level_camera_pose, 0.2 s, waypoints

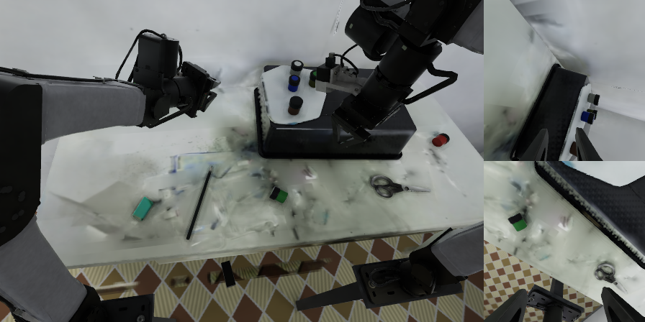R 235 373 314, -6 100 1, 75 4 66, 75. L -41 424 477, 55 48 69, 31 -88 37, 29. Camera 567, 5 84 54, 100 -6 0
R559593328494600501575504566075 L490606369555548569531412537029

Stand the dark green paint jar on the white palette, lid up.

R555600325505600492570502572074 L489608368555550567531413538030
